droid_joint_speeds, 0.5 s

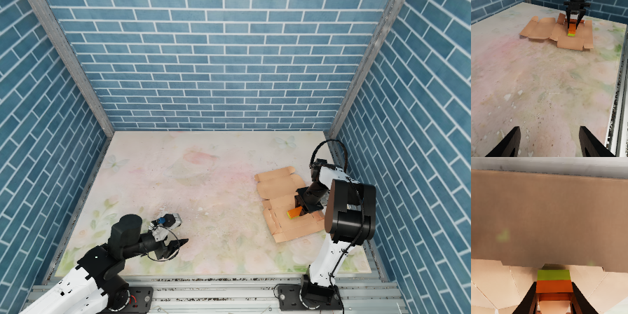R joints -11 107 67 -56 -12 59, 300 -327 25, -7 22 -97, -94 -33 0, 31. L joints -34 33 16 -15 23 13, 169 113 133, 44 -76 -48, -86 -50 1, 59. Camera -120 -49 889, 63 -2 -78, -1 -100 2

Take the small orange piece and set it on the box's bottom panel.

[-0.01, 0.00, 0.05, -0.02, 0.01, -0.02, 0.36, 0.00, 0.00, 0.00, 0.00, 0.00, 0.00, 0.35]
